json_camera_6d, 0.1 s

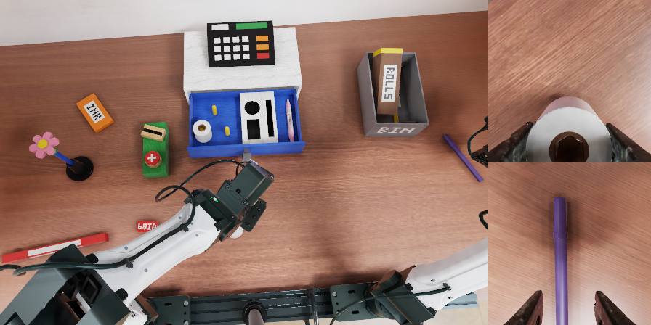R 569 -25 771, -13 -5 99, 88 -46 9, 34. L 6 89 745, 22 0 98, 82 54 -19, 43. Camera 786, 0 -32 -95
{"right": {"position": [0.569, -0.025, 0.771], "rotation": [-0.448, -0.888, -0.108, 0.884, -0.458, 0.094], "gripper": 0.034}, "left": {"position": [0.006, 0.089, 0.745], "rotation": [0.529, -0.840, -0.118, 0.819, 0.542, -0.186], "gripper": 0.043}}

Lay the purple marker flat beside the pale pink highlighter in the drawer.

{"right": {"position": [0.561, -0.020, 0.804], "rotation": [-0.456, -0.885, -0.098, 0.874, -0.466, 0.137], "gripper": 0.034}, "left": {"position": [0.006, 0.051, 0.702], "rotation": [0.496, -0.856, -0.148, 0.836, 0.516, -0.184], "gripper": 0.000}}
